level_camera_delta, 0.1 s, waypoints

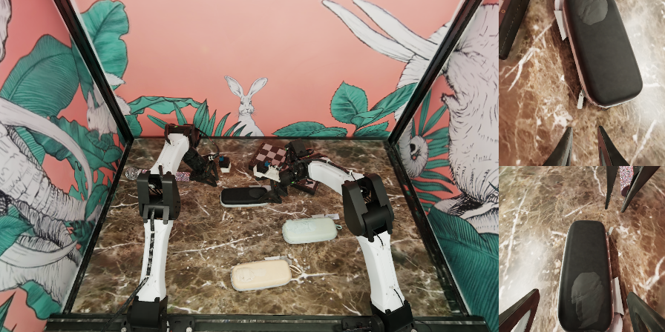R 42 824 562, -81 58 -5, -5 2 100, 92. L -124 838 607, 53 84 -12, -20 -1 -98, 26. Camera 895, 0 78 63, 100 0 0

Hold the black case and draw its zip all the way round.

R501525501500500499501 L504500505500500500499
